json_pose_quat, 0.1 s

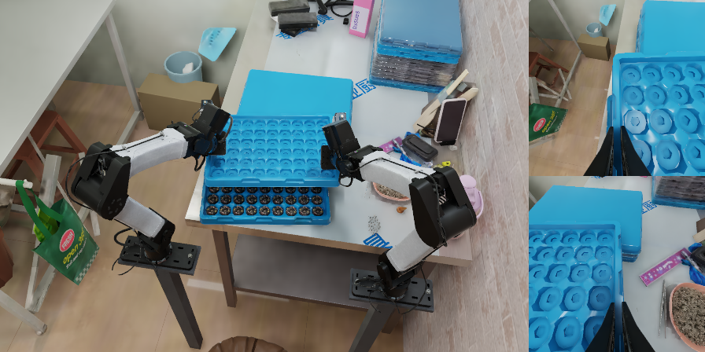R 326 -130 128, 72 12 -68, 17 -99 0, 11. L 309 229 129, 67 12 -73, 16 -99 -2, 11. Camera -508 -74 1088, 60 11 -79, 17 -99 -1
{"right": {"position": [0.326, -0.130, 0.128], "rotation": [0.031, -0.914, -0.077, -0.397], "gripper": 0.011}, "left": {"position": [0.309, 0.229, 0.129], "rotation": [0.036, -0.928, -0.070, -0.364], "gripper": 0.011}}

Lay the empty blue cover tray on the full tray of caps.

{"right": {"position": [0.299, -0.125, 0.133], "rotation": [0.029, -0.906, -0.069, -0.416], "gripper": 0.005}, "left": {"position": [0.282, 0.233, 0.134], "rotation": [0.035, -0.917, -0.072, -0.392], "gripper": 0.006}}
